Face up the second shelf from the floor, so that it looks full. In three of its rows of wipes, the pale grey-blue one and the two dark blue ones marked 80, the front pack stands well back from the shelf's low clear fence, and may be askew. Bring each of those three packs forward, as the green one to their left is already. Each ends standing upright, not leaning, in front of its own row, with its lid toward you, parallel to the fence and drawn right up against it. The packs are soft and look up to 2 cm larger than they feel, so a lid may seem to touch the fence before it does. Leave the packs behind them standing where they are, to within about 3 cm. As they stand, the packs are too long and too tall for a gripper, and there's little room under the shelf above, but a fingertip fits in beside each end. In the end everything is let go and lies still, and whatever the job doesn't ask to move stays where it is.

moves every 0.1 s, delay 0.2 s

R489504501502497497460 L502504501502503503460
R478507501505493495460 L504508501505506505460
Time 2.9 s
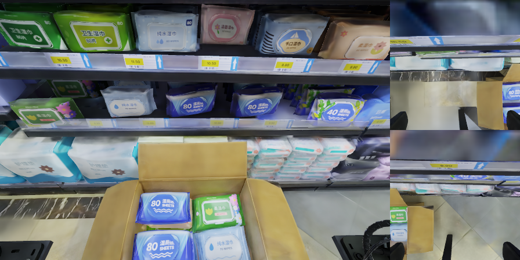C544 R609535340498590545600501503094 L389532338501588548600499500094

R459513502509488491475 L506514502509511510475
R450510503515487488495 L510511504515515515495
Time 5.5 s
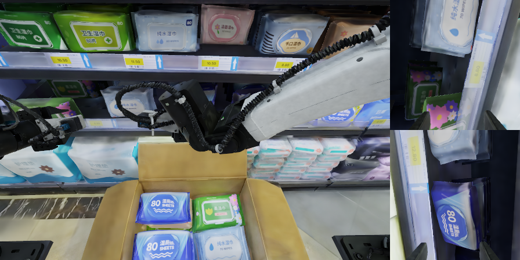C544 R484582352467537587501408540050 L414587349526540588513589456051

R447496507513484495500 L514475517527516511500
R457496505511486496500 L512475514524514509500
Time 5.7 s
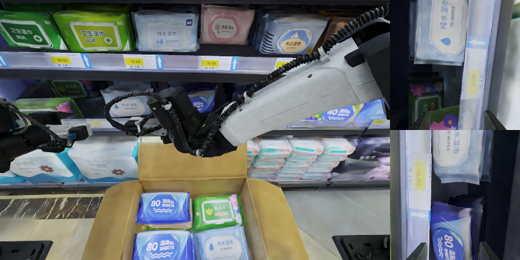C544 R475584355462534586492406533050 L416590351532536588504592461051

R471494502507490499500 L508473510520509506500
R480493500505493501500 L505476507516506504500
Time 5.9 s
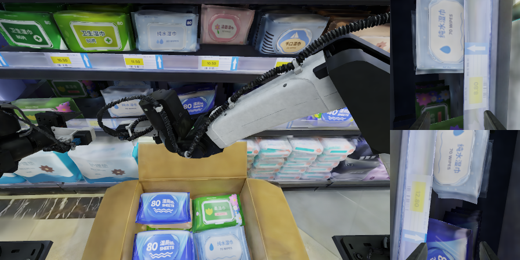C544 R470585356459532585488405529050 L417590353535532588499594467051

R487492499503496502500 L503478506512504502500
R488492500503497503500 L502483504509503501500
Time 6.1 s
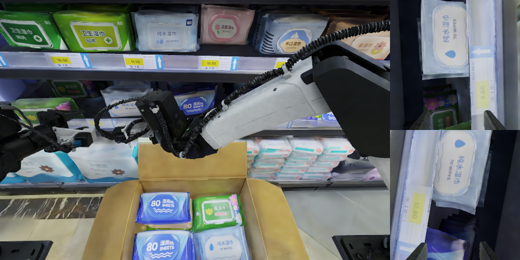C544 R467585356456531584483405526050 L418588354538526589494596474051

R489493500503498504500 L501487503507503501500
R490494500502498504500 L501489503506502501500
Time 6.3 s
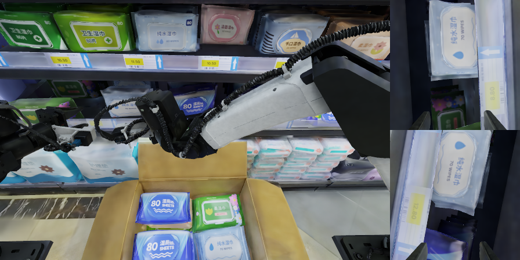C544 R467585356455530584483405525050 L419586354539524589494597477051

R492495499502498503500 L501491503504502500500
R494497498 L501494502
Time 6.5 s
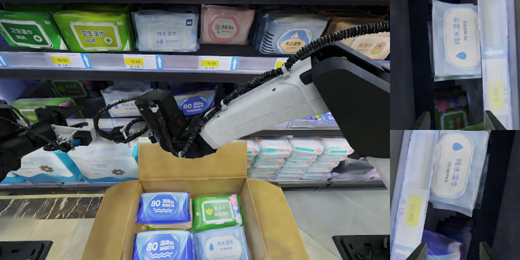C544 R465584356455529584484404524050 L419585354539522589493598479051

R496498498 L500496502
R497499499 L500497502
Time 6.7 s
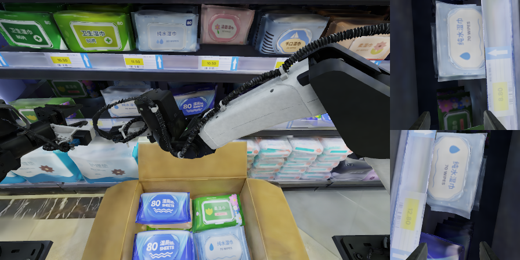C544 R465584356454528584485404523050 L419584354540521589493598481051

L500497502
L500498502
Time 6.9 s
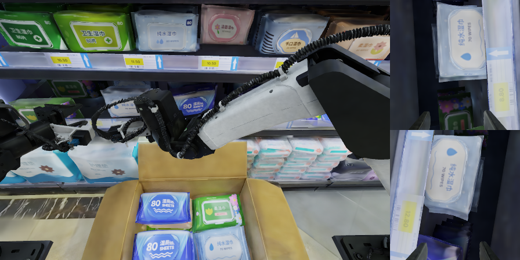C544 R464583356453527584485404523050 L419584354541520589493598481051

hold
hold
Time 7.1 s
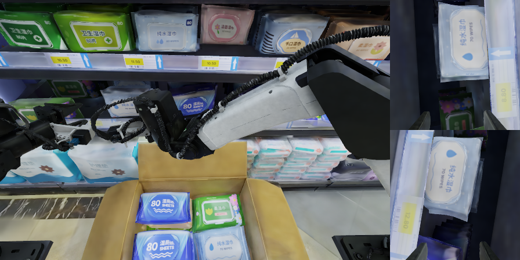C544 R464583356453527584485404523050 L419583355541520589493598482051

hold
hold
